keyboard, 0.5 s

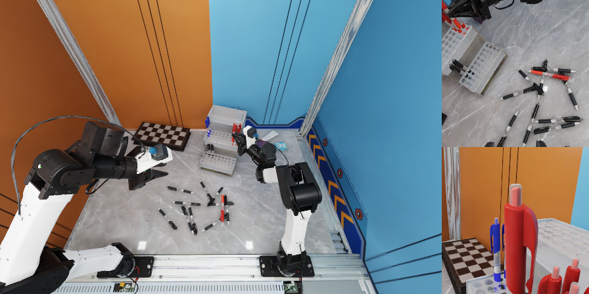R 65 637 613, -69 -19 70, 72 -6 69, 10. L -170 473 314, 63 68 39, 26 29 -92, 28. Camera 878, 0 76 65, 100 0 0

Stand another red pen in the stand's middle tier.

R> x10
